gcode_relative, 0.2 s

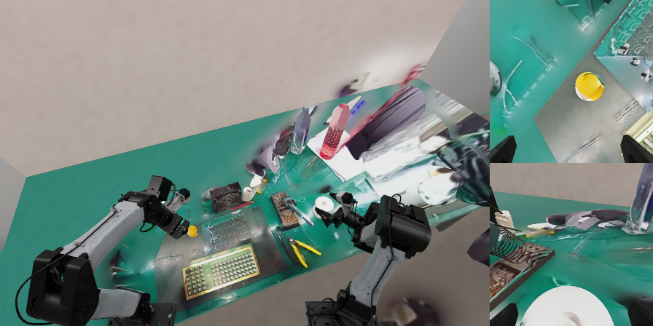R 373 -327 67, 73 67 -15, 68 -73 2, 95. L 269 239 102, 21 -13 -97, -55 -83 -1, 93. Camera -103 -30 876, 65 2 -76, 0 -100 -2

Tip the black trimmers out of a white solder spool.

T1 G91 G1 X0.2 Y0.1 Z-4.8 A0.8 B-0.1 C-0.2 S94.6
T2 G91 G1 X0.0 Y0.0 Z0.0 A0.0 B0.0 C0.0 S94.2
